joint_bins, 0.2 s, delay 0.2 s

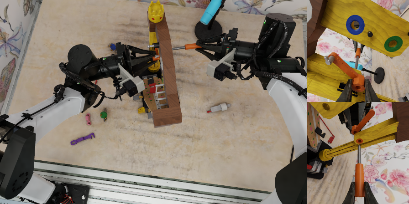R joints 7 117 94 -13 -70 -100, 474 -87 234, 17 96 -21, 44 12 89, 14. L joints -15 108 58 53 54 63, 424 42 230, 34 -94 3, -38 -16 -91, 19. Camera 159 1 764, 25 4 -97, 13 -99 -1

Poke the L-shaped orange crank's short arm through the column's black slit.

128 128 128 128 128 128 0 128 128 128 127 128 128 0
